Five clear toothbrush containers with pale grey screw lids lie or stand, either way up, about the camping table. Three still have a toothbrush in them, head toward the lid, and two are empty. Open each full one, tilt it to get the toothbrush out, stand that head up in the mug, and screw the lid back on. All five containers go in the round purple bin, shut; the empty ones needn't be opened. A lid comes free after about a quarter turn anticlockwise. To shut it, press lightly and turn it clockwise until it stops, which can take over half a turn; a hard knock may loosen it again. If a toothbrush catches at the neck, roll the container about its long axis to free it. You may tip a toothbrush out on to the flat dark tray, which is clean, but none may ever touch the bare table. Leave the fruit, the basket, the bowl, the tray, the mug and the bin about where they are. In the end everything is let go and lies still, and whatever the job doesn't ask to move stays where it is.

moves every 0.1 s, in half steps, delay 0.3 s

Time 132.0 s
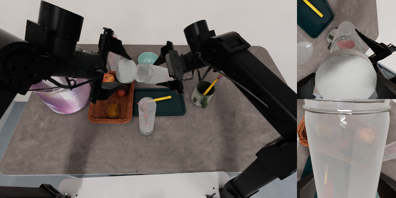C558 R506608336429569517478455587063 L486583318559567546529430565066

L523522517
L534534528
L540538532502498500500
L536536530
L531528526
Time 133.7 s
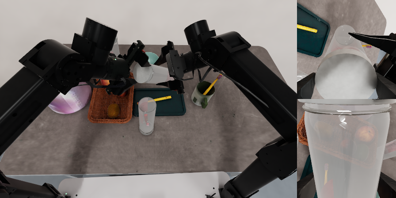C558 R507608337430569518478455587063 L497594327558566548569429515066

L502504504584592571500
L502504504586592569500
L502504504573578558500
L504504504559564548500
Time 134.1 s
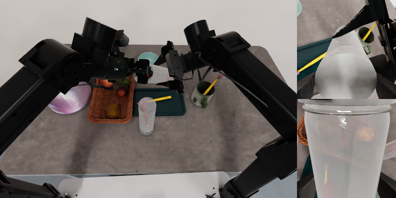C558 R507608337430569518478455587063 L496594328557566549578474443066

L502504502531534526500
R502504494 L502504500509514511500
R502506494 L502504498
R502504494 L502504498
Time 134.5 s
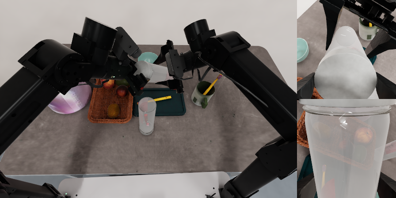C558 R506607337429568519478454586062 L495594329558564550553517417066

R502502496 L504504500
L504502500
L504502502
hold
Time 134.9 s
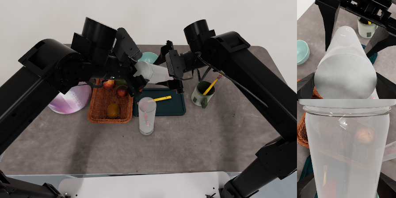C558 R506608337429568518478455586061 L495594328558565549553516417066

hold
hold
hold
L502500500502502500522
L500500500502500500522
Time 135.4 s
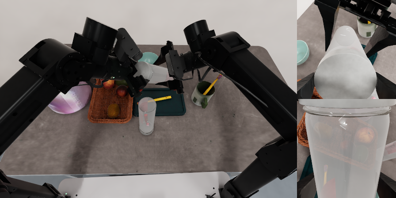C558 R506608337429569518478455586061 L495595328558565549552517416066

R502500506 L498500500498496498514
R509504519506506494490 L498500496494496496500
R509504519506506494490 L508502502499496488500
R505504514504504496490 L518506507503498482500
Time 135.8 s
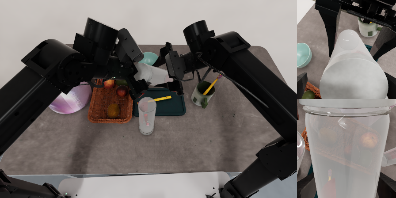C558 R505607334428568514477457587061 L496595329557565550549521416087

R504504508 L535506520510502473500
R502502504 L546506529516502463500
L542496529523502453500
L537484526527502449500
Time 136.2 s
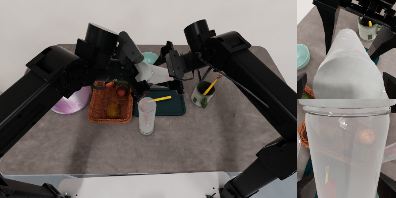C558 R506607336429569517478455587061 L498597330562559551552518416087

L519470515529504446500
L504464502529504446500
L490466493529502448500
L485466487529502448500
